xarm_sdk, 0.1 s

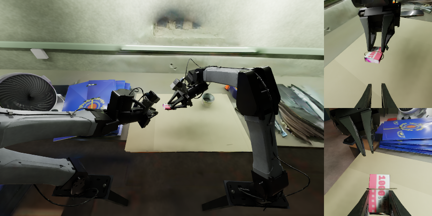R 340 -10 126, -38 84 -39, 92 39 -8, 31. L 278 66 141, 56 -67 -48, -80 -59 -12, 17. Camera -88 17 582, 66 3 -75, 4 -100 0
right.set_servo_cartesian([339.8, -9.7, 126.0, -168.7, -66.5, 102.4])
right.set_gripper_position(286)
left.set_servo_cartesian([277.9, 66.4, 141.3, -166.0, -60.0, -66.0])
left.set_gripper_position(154)

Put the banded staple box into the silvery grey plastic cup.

right.set_servo_cartesian([365.2, -42.2, 134.0, -176.8, -54.5, 106.5])
right.set_gripper_position(192)
left.set_servo_cartesian([283.1, 96.5, 176.1, -172.1, -59.3, -52.7])
left.set_gripper_position(280)
